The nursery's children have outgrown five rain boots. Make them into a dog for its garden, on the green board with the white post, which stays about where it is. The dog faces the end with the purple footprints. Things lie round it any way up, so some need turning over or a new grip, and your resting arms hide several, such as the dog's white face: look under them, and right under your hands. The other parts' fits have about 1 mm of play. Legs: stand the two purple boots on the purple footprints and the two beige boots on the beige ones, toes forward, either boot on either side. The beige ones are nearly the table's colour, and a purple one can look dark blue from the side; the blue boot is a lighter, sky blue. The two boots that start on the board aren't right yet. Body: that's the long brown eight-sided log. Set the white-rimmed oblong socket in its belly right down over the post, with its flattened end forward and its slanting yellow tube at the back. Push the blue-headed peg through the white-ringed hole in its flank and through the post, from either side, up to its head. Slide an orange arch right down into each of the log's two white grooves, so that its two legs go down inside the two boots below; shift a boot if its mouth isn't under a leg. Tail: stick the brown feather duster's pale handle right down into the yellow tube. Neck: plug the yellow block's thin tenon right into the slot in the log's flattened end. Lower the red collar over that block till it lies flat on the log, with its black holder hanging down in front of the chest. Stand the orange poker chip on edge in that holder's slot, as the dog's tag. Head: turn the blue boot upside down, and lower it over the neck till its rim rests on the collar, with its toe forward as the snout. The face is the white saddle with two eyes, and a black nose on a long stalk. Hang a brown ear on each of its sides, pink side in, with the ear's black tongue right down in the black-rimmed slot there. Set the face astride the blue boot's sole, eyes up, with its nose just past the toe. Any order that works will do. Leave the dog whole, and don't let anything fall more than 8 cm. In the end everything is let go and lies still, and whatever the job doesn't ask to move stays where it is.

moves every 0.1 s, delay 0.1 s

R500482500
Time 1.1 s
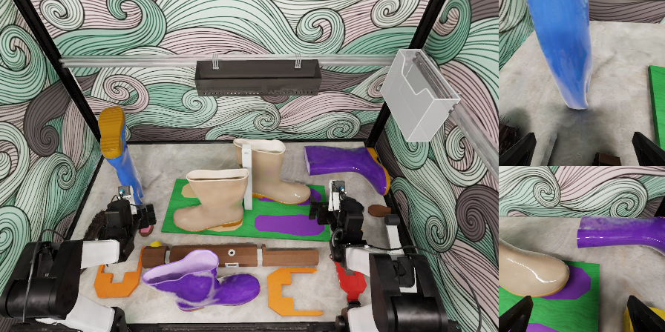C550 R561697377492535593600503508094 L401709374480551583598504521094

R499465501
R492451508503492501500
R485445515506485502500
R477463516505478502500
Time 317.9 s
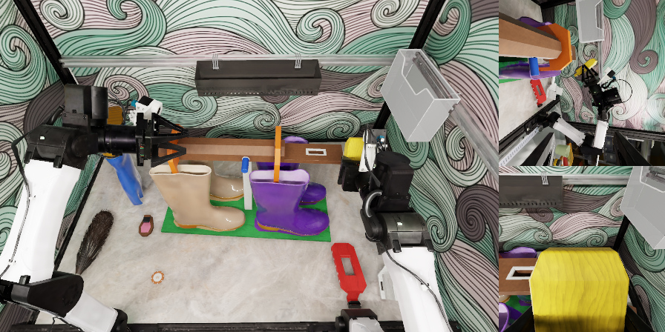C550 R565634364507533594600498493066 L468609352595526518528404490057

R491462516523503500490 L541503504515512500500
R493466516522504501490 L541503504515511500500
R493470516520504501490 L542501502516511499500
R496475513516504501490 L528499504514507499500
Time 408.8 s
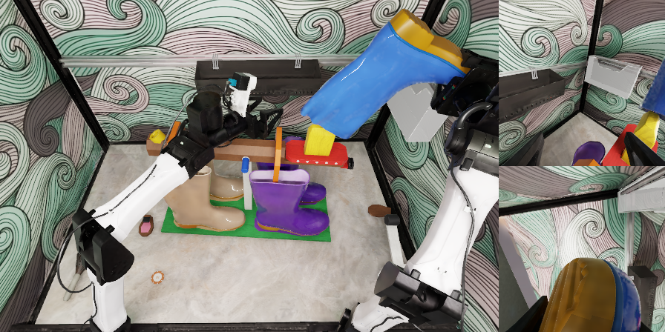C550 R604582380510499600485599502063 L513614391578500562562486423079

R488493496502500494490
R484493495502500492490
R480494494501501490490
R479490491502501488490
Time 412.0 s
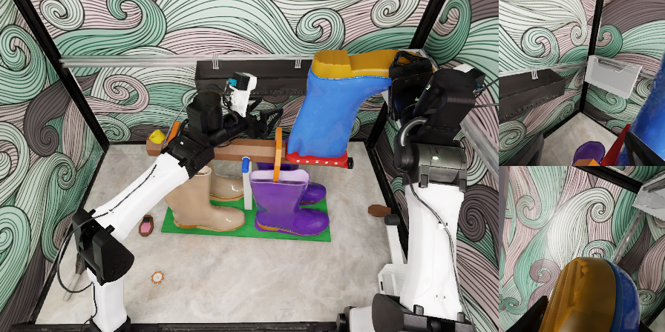C550 R578583380510496599533594501063 L513614391578500562562486422079

R502503499
R502503499
R502503499
R501503499
R500503499
R500503500
R500503500
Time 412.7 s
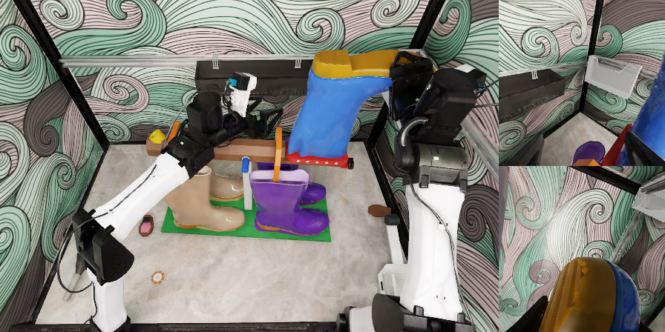C550 R578583380511496599533594500063 L513614391578500562562486422079

R499503500
R499504501499499500514
R499505501499499500505
R499506502498499500520
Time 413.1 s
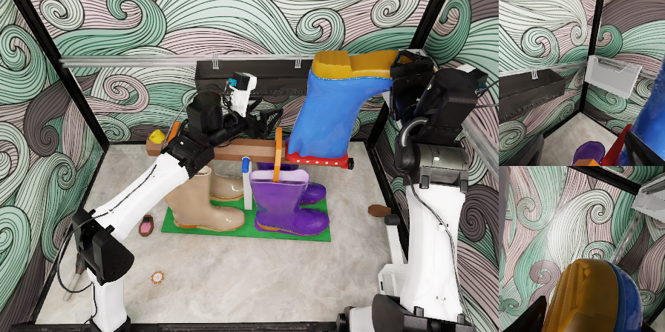C550 R578582379511496599533594501069 L513614391578500562562486422079

R499509506498499500515
R500510508497499500510
R500510508
R500509508
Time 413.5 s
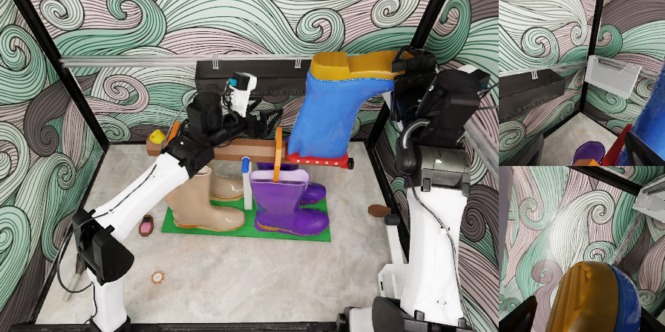C550 R578582378511495599533594501086 L513614391578500562562486422079

R500509508
R499509503
R499509499
R499507493
R498501487
R497497481
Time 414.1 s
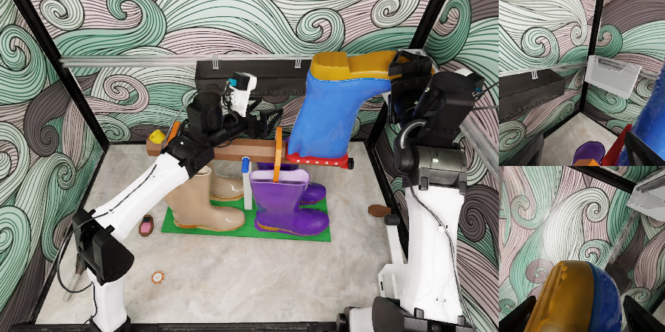C550 R578585379511498599533595498086 L513614391578500562562486422079

R497497481
R497497482
R498498483
R498499483
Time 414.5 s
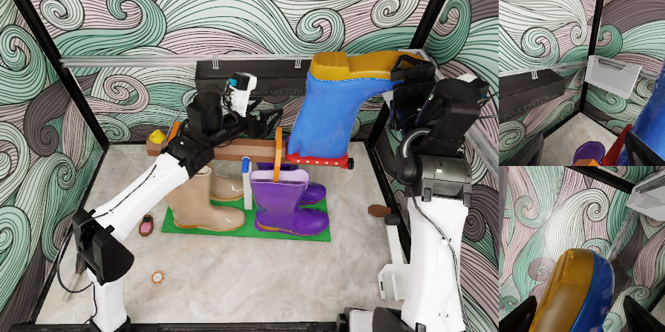C550 R577584374511498599533594498086 L513614391578500562562486422079

R498499483
R498498486
R498498487
R499499488
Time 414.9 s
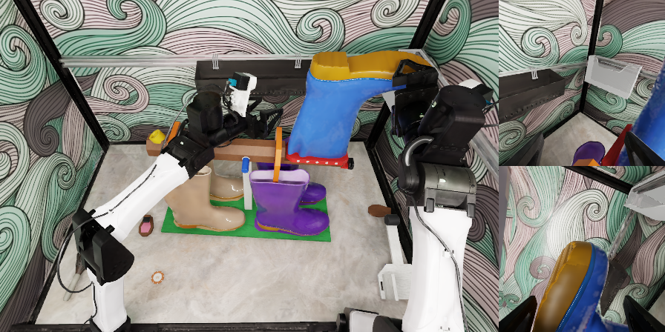C550 R577584370511498599533594499086 L513614391578500562562486422079

R499500488
R498499487
R498499487
R498499488
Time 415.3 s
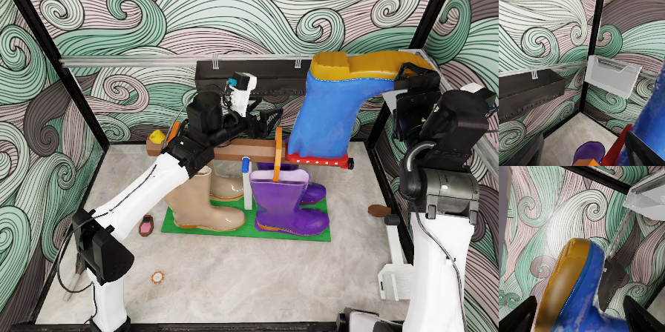C550 R577585368511498599533594498086 L513614391578500562562486422079

R498499491
R499498494
R499499496
R499499497
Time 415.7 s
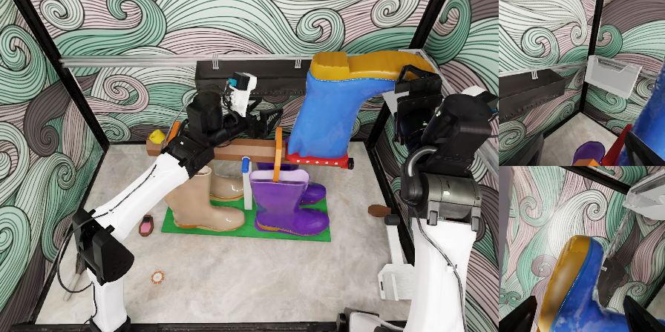C550 R576585366511498599533594498086 L513614391578500562562486422079

R499499497
R499498497
R500498497
R500498497
R500498498
R499499498
hold
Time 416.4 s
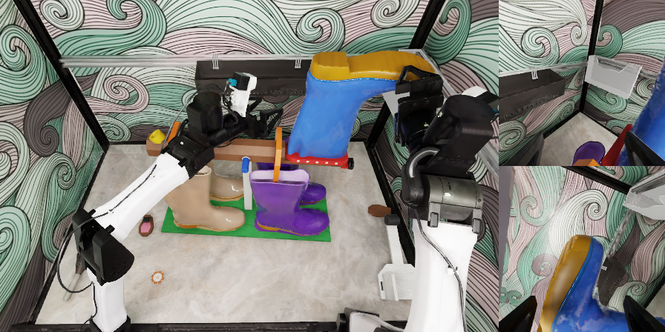C550 R576584365511497599533594499086 L513614391578500562562486422079

hold
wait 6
L485500497497498503500
L471500494494497505500
L467500492493497506500
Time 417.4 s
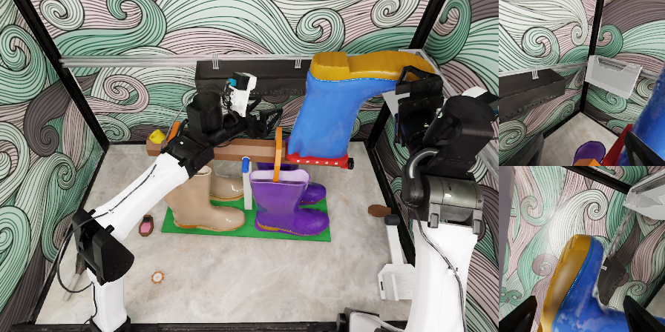C550 R576584365510497599533594499086 L512615392578502563562486423079

L460499486492497507495
L459503482490498508495
L457512481488498510500
L469516485489499509500
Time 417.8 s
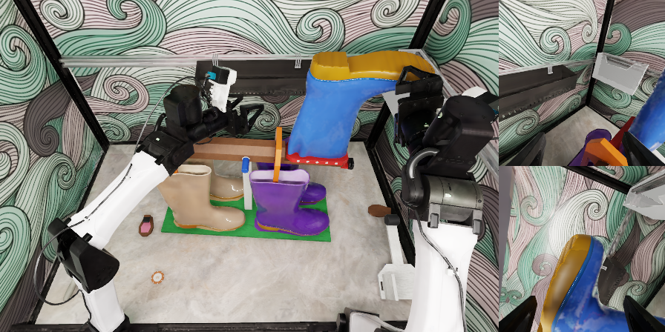C550 R576584365510497599533594499086 L499611390575507566566485427075

L469519485489499509500
L468521483488499509500
L460522481487498510500
L468516483490499508500
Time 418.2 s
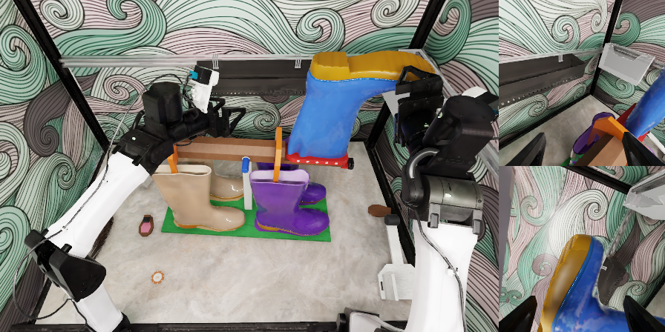C550 R576584365510497599533594499086 L488612387572517567570483430075

L468514480491499508495
L467517479490499509495
L461521478488498510500
L469518481490499508500
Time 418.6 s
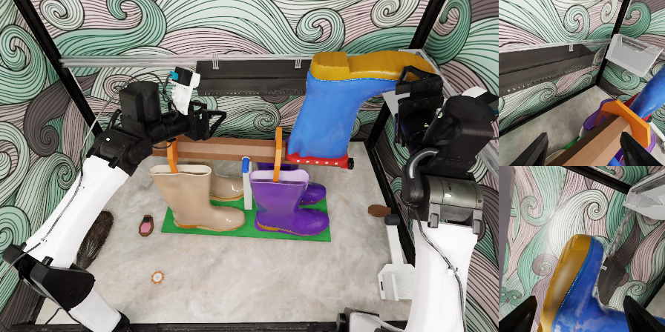C550 R576584365510497599533594499086 L477613383568525569573482434070

L470518479490499507500
L469520477490499508500
L461522475489498508500
L470518478490499507500
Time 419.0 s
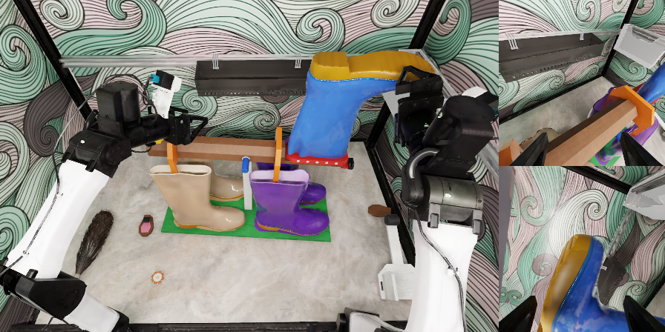C550 R576584365510497599533594499086 L466614379564533570577482438070

L471520477490500507494
L471524476489500507494
L464525474488498508500
L473521476490499506500
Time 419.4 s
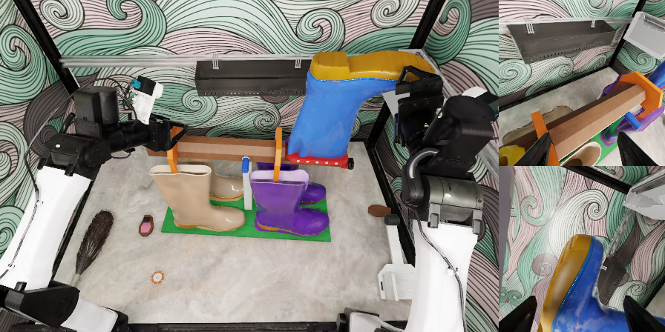C550 R576584365510497599533594499086 L455617375559541570580482443065

L477526476489500507500
L477534476487501507500
L471542476485500508500
L478535479487500506500
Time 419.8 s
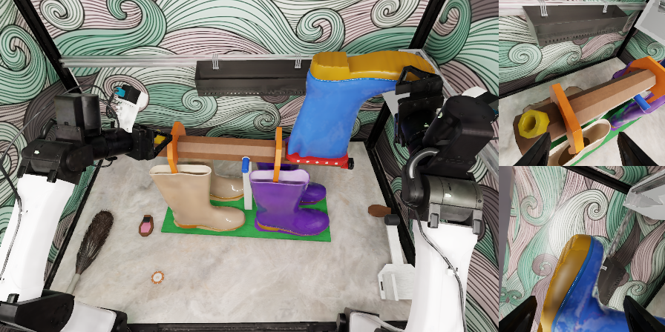C550 R576584365510497599533594499086 L445622370554549569583482448065

L480534478487501506494
L480535477487501506494
L474541475485500507500
L481534478488501505500
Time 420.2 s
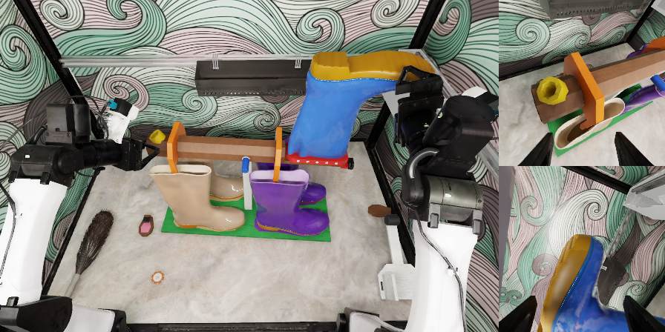C550 R576584365510497599533594499086 L436630367548558565586482452060

L482534477488501505500
L480535476488501505500
L475539474486500506500
L482532478488501504500
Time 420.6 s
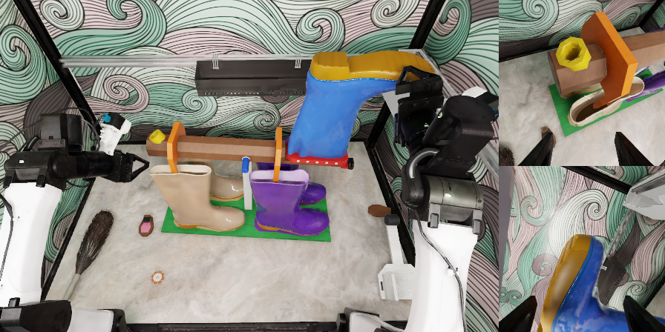C550 R576584365510497599533594499086 L428639363543567561588482457060

L484532477488501504495
L482535476487501504495
L477539473486500505500
L483532476488500504500
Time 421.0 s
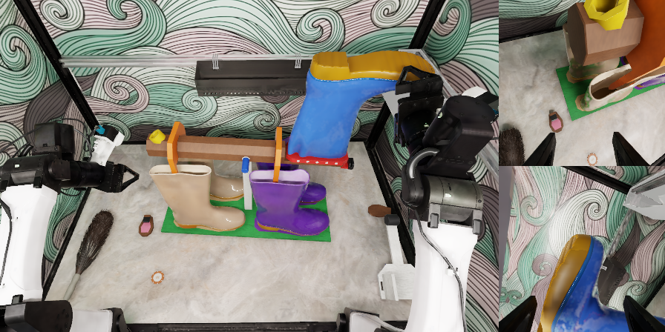C550 R576584365510497599533594499086 L420647359538574556590483461055

L484532475488501505500
L481533474488500505500
L475538472486499506500
L481532475488499505500
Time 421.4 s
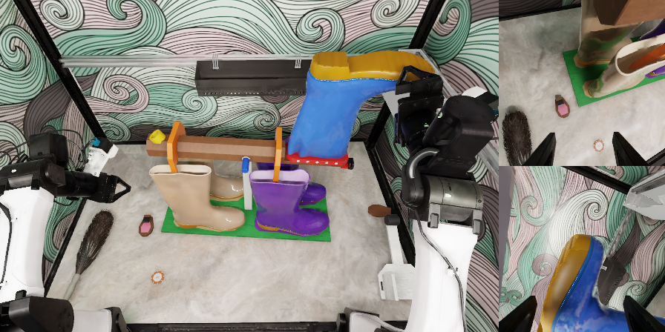C550 R576584365510497599533594499086 L413656355534579551592483465055

L482532475488500505494
L481534474487500505494
L476538471485499506500
L483531474487500504500
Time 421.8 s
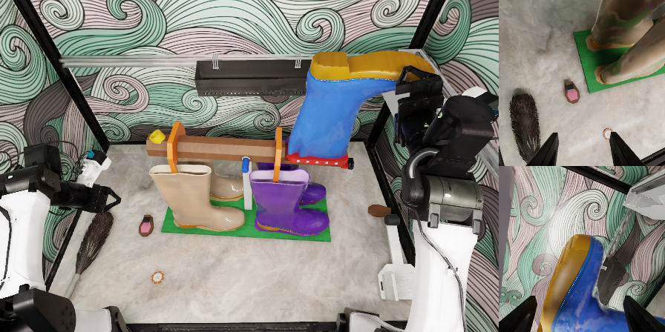C550 R576584365510497599533594499086 L405664351528585545594485469050

L483531474487500504500
L482534473486500504500
L477540470485499505500
L484533475487500504500
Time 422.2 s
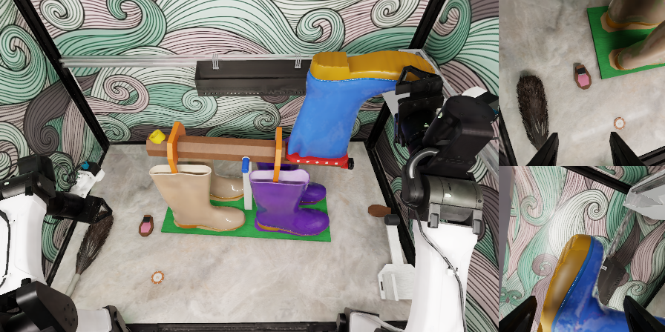C550 R576584365510497599533594499086 L397672346522589539596488474050

L483532476487500504494
L481533477487500504494
L476539473485499504500
L483533476487500503500
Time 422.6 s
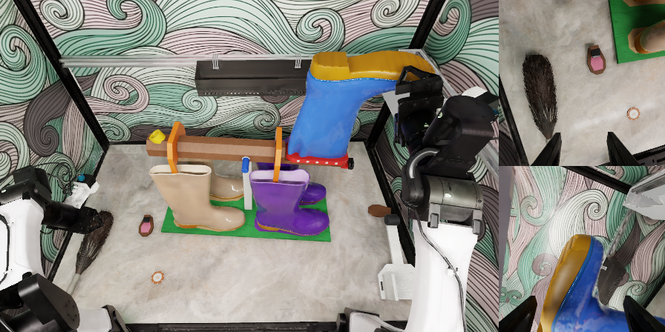C550 R576584365510497599533594499086 L390680341516593532597491478045

L483532476487500503500
L481532476487500503500
L477538472486499503500
L485532475487500502500
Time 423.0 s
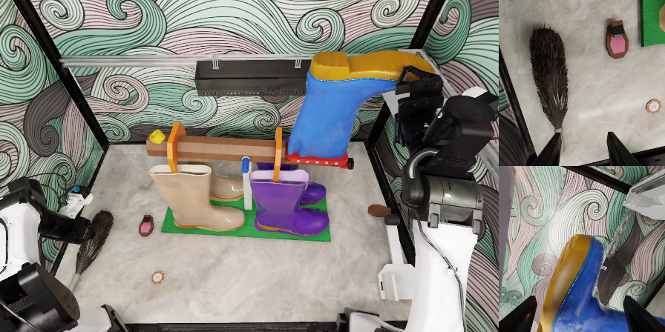C550 R576584365510497599533594499086 L382688337511596524598494482045

L486531475487500503495
L485530475488500503495
L483533472487499502500
L485531473487500501500
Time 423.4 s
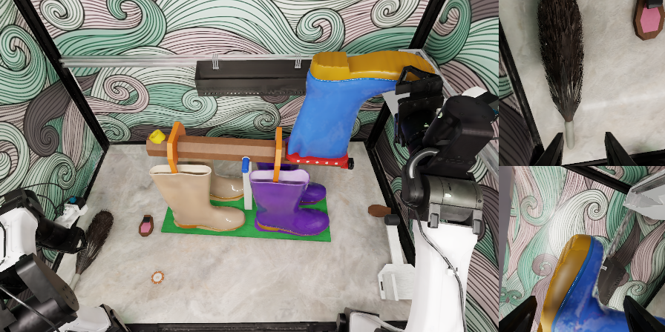C550 R576584365510497599533594499086 L374696332505598517599497485041

L490526476488501501500
L494522479490501501500
L497520479490501500500
L500518480491501499500
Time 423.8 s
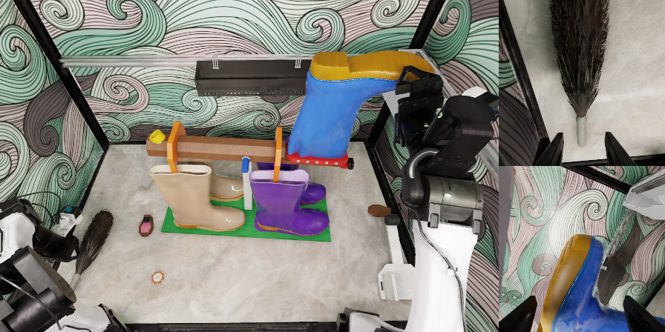C550 R576584365510497599533594499086 L368702328501599512599501487041

L502517481491501498500
L504516481491500497500
L504515482491500497500
L505515482491500496500
